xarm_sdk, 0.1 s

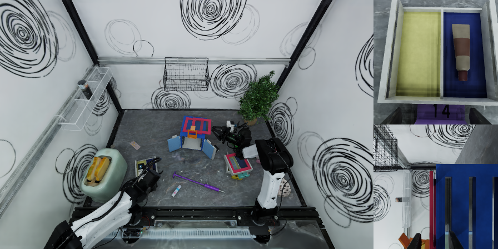R 448 -120 147, 54 84 0, -1 0 -100, 30. L 176 275 27, 54 18 -82, 29 -96 -1, 69. Camera -126 52 888, 64 0 -77, 0 -100 1
right.set_servo_cartesian([448.4, -119.5, 147.0, -90.2, 0.5, -32.9])
right.set_gripper_position(267)
left.set_servo_cartesian([176.1, 275.4, 27.4, -179.3, -34.6, 16.7])
left.set_gripper_position(624)

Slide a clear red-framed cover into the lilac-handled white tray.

right.set_servo_cartesian([458.0, -104.6, 150.0, -89.6, 0.1, -33.5])
right.set_gripper_position(271)
left.set_servo_cartesian([183.1, 269.9, 17.4, -180.2, -33.7, 15.2])
left.set_gripper_position(629)
